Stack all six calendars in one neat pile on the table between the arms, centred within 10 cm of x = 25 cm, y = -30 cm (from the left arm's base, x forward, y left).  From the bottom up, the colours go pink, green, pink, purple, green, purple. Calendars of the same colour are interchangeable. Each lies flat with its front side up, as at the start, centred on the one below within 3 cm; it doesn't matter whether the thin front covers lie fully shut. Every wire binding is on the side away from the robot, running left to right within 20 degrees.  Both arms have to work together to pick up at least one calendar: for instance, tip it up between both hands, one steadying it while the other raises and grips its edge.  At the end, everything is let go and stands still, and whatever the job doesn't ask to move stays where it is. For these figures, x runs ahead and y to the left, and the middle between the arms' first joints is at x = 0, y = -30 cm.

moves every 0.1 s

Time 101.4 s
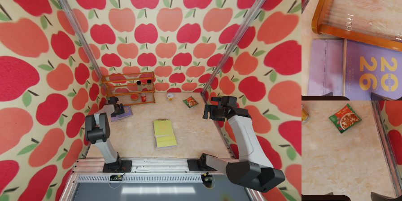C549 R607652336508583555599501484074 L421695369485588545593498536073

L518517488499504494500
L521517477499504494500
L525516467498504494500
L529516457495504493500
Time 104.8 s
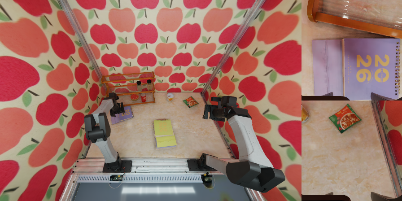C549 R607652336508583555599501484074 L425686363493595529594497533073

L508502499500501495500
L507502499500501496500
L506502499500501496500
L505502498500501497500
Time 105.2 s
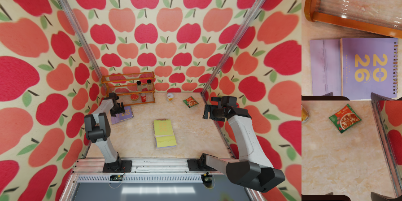C549 R607652336508583555599501484074 L426686363495595529595495532073

L505502498499501497500
L505502498
L505502498
L505502499
L505502498
L505502499
L505502499
L505502499
L505502499
L503504508506500500500
L500506517513499502500
L498512523517498504500
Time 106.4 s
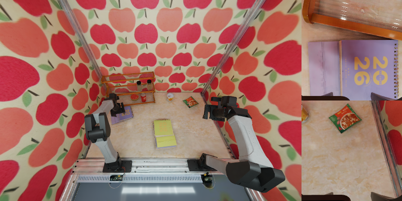C549 R607652336508583555599501484074 L426688364494595532595495532073

L496513525519497505500
L496510524517497504500
L498509522515498503500
L500508517512499502500
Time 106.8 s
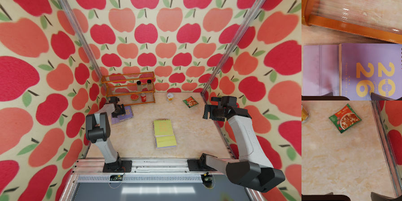C549 R607652336508583555599501484074 L425695367492591540594494533073

L500514514509499501500
L501516510506499501500
L501517506503499501500
L502517503501499501487
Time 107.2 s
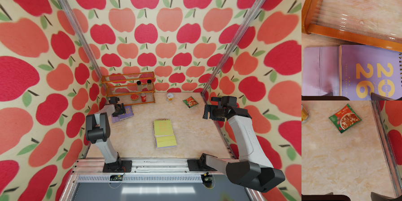C549 R607652336508583555599501484074 L425695370491588547594492532073

L503518500500499501487
L504518498499499500482
L503519495498498499493
L504518494498499496489
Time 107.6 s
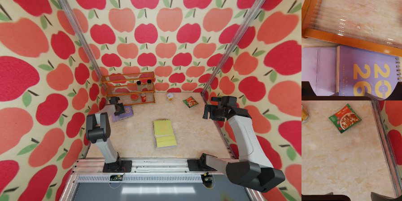C549 R607652336508583555599501484074 L426695373491586551594490532050

L506519492498499493495
L508516493500500490494
L511514493500500487495
L514507493500501487500
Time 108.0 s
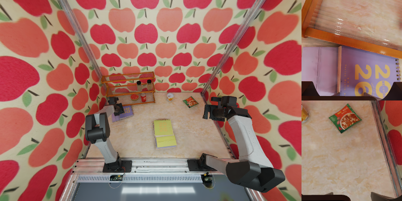C549 R607652336508583555599501484074 L425695373495585552593485533045

L516500494500501488500
L519490495501501487500
L520480496502501485500
L521465495503501481500
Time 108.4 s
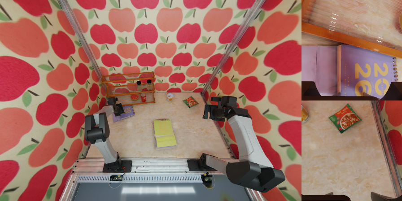C549 R607652336508583555599501484074 L428695373504585552591475533043

L521449496504502477500
L523446498506502476495
L528450500506503475495
L530463498505504475484
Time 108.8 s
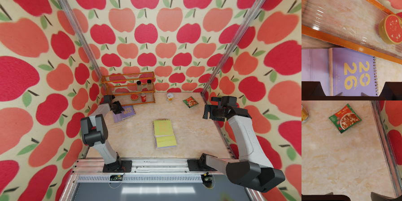C549 R607652336508583555599501484074 L432683373521580556584456531032

L529474496502505475489
L525482495501505477480
L522486497501505478493
L521494499501505480482
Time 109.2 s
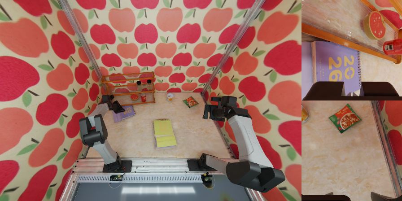C549 R607652336508583555599501484074 L438679372539573556575440527002

L519501500500505482500
L517501499500502487500
L515497498501499493500
L520491494501495497500
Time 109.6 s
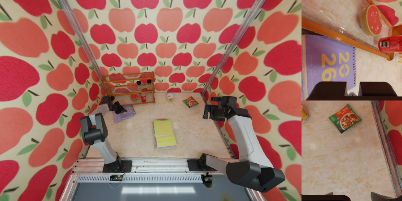C549 R607652336508583555599501484074 L441681372547570554569433528000

L525487489501491500500
L533480486501487504500
L535475488502483507500
L535476490501479508500
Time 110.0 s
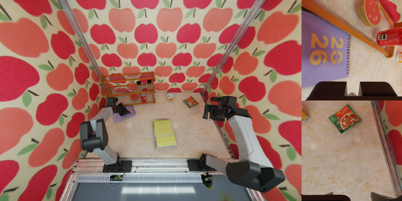C549 R607652336508583555599501484074 L453677366539573556568436535000

L533482489499476508500
L531489488497473508500
L529494486495472508500
L525498486495471507500
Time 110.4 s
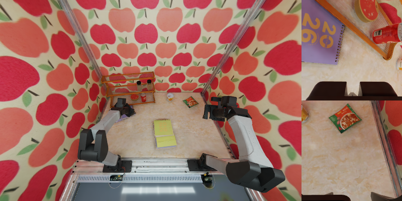C549 R607652336508583555599501484074 L467673362522577560566443549000

L521502484494471506500
L515505483494473505500
L511505484494475505500
L505503487496480504500
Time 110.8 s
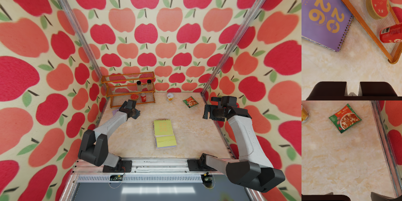C549 R607652336508583555599501484074 L475675358505582557558451565000

L501499492497484503500
L498496497499489501500
L498495500501492500500
L499497500501496500500
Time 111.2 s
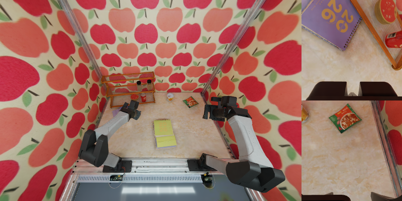C549 R607652336508583555599501484074 L475675357498583556552453571000

L501497498
L502498498
L502498498
L502497498
L502497498
L502497498
L502497498
L503497498
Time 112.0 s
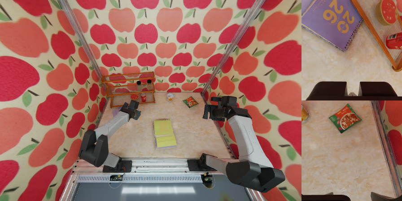C549 R607652336508583555599501484074 L474675357497583556552454572000

L502497498
L502497499
L501497499
L501497499
L490498505499504503518
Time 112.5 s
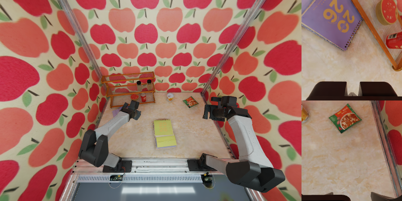C549 R607652336508583555599501484074 L475675357497583556551454572000

L479500510497508508518
L454502520494518515535
L433508526491526521517
L417517523488534524529
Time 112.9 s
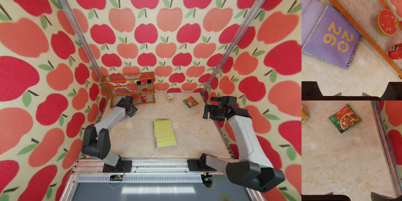C549 R607652336508583555599501484074 L459675365491584553565465567043

L413525516486539525516
L429530507487538520528
L446531502489534515516
L472525499493525509510
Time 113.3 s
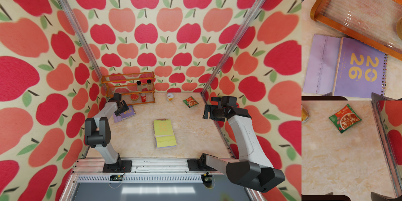C549 R607652336508583555599501484074 L435683368487589544584486552075

L492517501497518504500
L501508504501511501500
L502504505502507500500
L502504504502504499500
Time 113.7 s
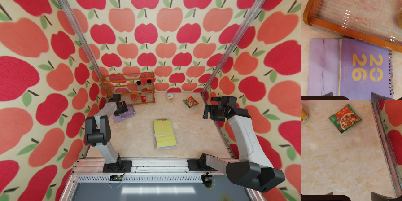C549 R607652336508583555599501484074 L432686368489590543591491541074

L502505502501503499500
L502505502
L502505501
L502505501
L502505501
L502505501
L502506501
L502505501
L502506501
L502505501
L502515500
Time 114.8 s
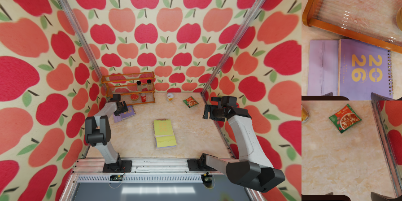C549 R607652336508583555599501484074 L432686368489589544591491541074

L502525500
L502532499
L502534499
L502529501
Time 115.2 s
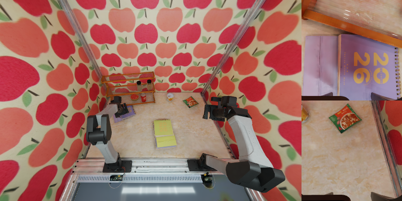C549 R607652336508583555599501484074 L433693367489590542591491541074

L502523503
L502516503
L502513502
L504514496499502499500
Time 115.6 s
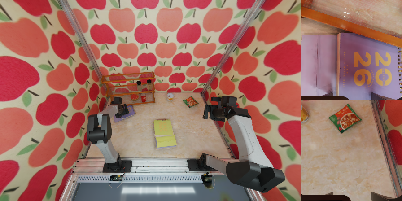C549 R607652336508583555599501484074 L433695368490589544591491540074

L505514491497502498500
L509514482494502497500
L513514473491502496500
L517514461487503494500
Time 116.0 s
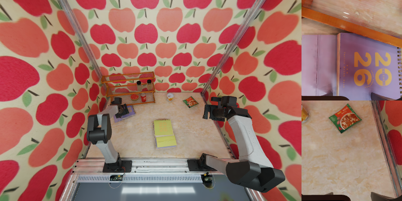C549 R607652336508583555599501484074 L433696368490589544591490540074

L522514449482504492500
L526514440478505491500
L528514434476505490500
L527514434476504490500
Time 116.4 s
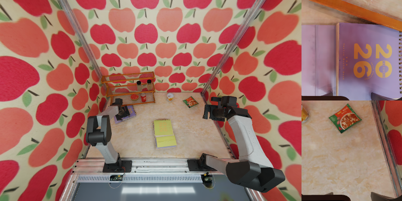C549 R607652336508583555599501484074 L437696360495593536591489540074

L525514435476504491500
L521513442478503492500
L517511452482502493500
L512506468488501494500
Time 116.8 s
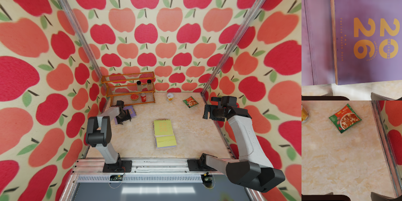C549 R607652336508583555599501484074 L442698350500597524592490538074

L510506472490500495500
L509506473491500495500
L509506474491500495500
L509506474491500496500
L509506475491500496500
L508506475491500496500
L509506475491500496500
L509506475491500496500
L508506475491500496500
L508506475491500496500
L509506475491500496500
L509506475491500496500
L508506475491500496500
L500500500500500500500
hold
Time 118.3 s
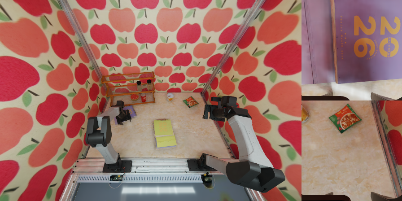C549 R607652336508583555599501484074 L442698349501597523592490538074

hold
hold
hold
L501492500
L501484500
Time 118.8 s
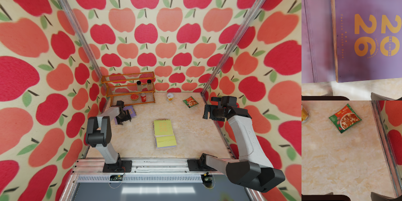C549 R607652336508583555599501484074 L442697349501598522592491538074

L498471505502500501500
L496462511505499501500
L490462523511499503500
L484465533515498505500
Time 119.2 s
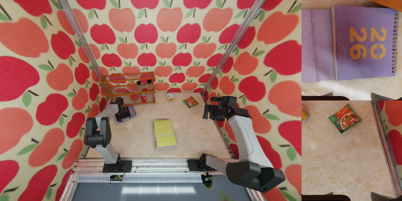C549 R607652336508583555599501484074 L441689354500596527592489538074

L479478543518497508500
L474488551521497509500
L475497548520497509500
L478504543518498508500
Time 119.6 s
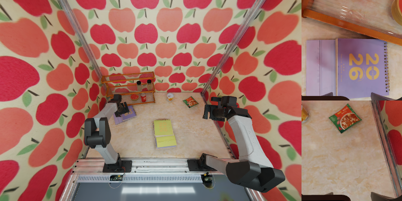C549 R607652336508583555599501484074 L436685366492590543591489539074

L484508531512499506500
L488511520508499504500
L492511509504500502500
L493510503
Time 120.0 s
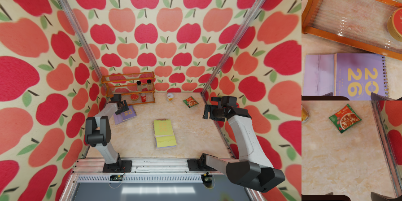C549 R607652336508583555599501484074 L434685372489585551592488539074

L494509501
L495508500
L495509499
L495509498
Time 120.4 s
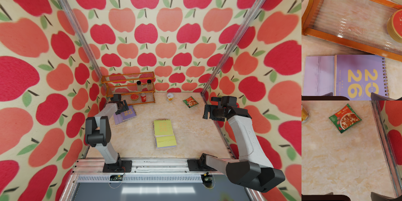C549 R607652336508583555599501484074 L433685373489585552592488538074

L495509498
L496509498
L496509498
L496509498
L496509498
L496510498
L496509498
L497506499
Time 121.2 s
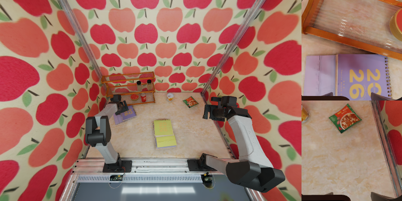C549 R607652336508583555599501484074 L433687372489585551592489539074

L498503500
L499502500
L499502500
L499502500
L499502500
L499502500
L499502500
L499502500
L499502499
L499502499
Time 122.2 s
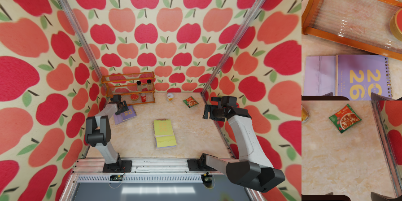C549 R607652336508583555599501484074 L433687372489585551592489538074

L499502499
hold
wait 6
L499508500501499498500
L499517501502498496500
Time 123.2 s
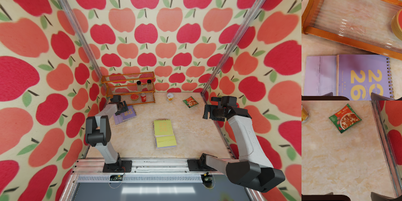C549 R607652336508583555599501484074 L432689372488585551592489539074

L500522501501498496500
L502522503501499497500
L506515507503500497500
L508510509504500497500
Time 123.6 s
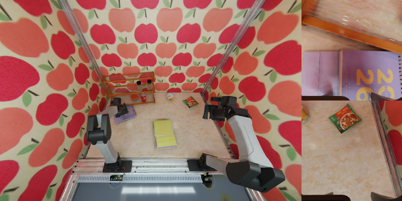C549 R607652336508583555599501484074 L431695371489586550591489540074

L511507509504500497500
L515508507502500497500
L517508503500500497500
L521509499498500496500
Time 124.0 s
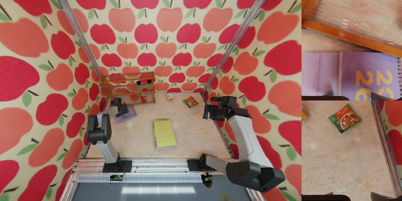C549 R607652336508583555599501484074 L431695372487584552591488541074

L529508494496501495500
L538508488493502493500
L548508482490503491500
L554508475487503490500
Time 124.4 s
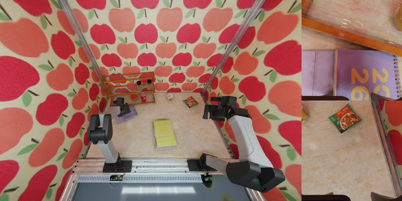C549 R607652336508583555599501484074 L437695372487585552591489540074

L557508469484502488500
L558508465482502488500
L554508464482501488500
L550508465482501489500
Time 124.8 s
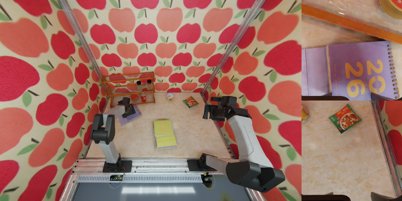C549 R607652336508583555599501484074 L449695369492589546591488539074

L540508468484501490500
L533508471485500491500
L522506475485501492500
L514503478484501492500
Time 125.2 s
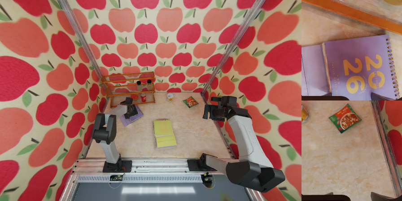C549 R607652336508583555599501484074 L455695365496592540591487539074

L503494479481502491500
L493485480479502489500
L491473486480499494500
L491464494482496500500
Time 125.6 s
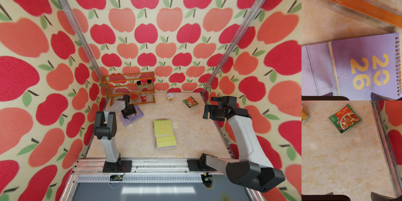C549 R607652336508583555599501484074 L453692364502597524590487543074

L500470494487497502500
L504483489490499501500
L504495481491499501500
L504499484493499501500
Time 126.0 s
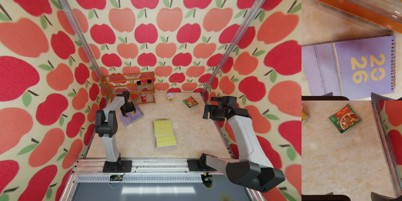C549 R607652336508583555599501484074 L452686363502599517589491544074

L504498491496499501500
L505497494
L505497495
L505497496
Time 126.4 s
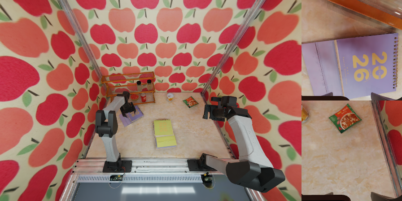C549 R607652336508583555599501484074 L452686362501599515589492545074

L504497497
L504497497
L504497498
L503497499
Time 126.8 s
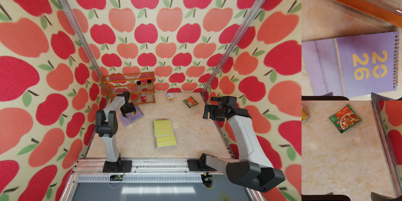C549 R607652336508583555599501484074 L453686362501599514589493545074

L503497500
L503497500
L503497500
L503497500
L503497500
L502497500
L501497501
L500497502
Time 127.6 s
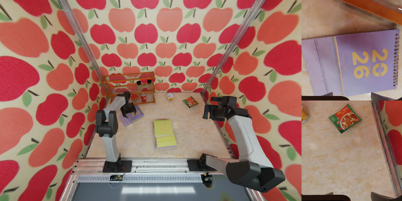C549 R607652336508583555599501484074 L453686361501599513589493545074

L500498503
L500498503
L498497508505497502500
L495498514508495504500
L493497520513492506500
L492497523516491508500
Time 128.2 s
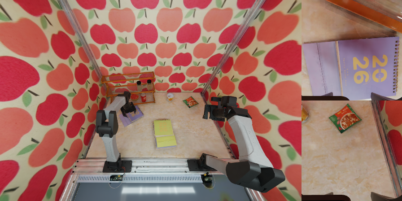C549 R607652336508583555599501484074 L452688364496598517587495549074

L493495519514492507500
L494489518514493505500
L496485516512495503500
L496485511510497501500
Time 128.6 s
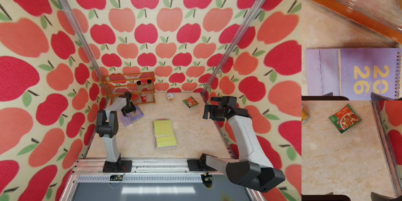C549 R607652336508583555599501484074 L451689367489597524584496554074

L498486507508498501500
L499487504506499500500
L499487503506499500500
L500487503506500500500
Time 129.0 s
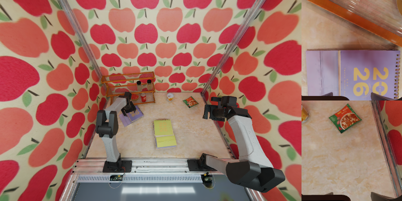C549 R607652336508583555599501484074 L450689368488596525584496555074

L500487503505500500500
L500487503505500500500
L500487503505500499500
L500487503505500499500
L500487503505500499500
L500487503505500499500
L500487503505500499500
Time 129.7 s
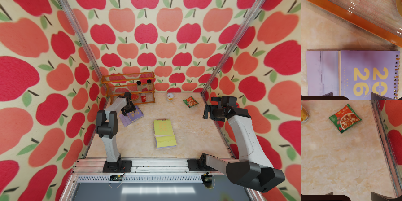C549 R607652336508583555599501484074 L450688368488596526584496555074

L500488503505500499500
L500492502503500500500
L500498501
L500502499
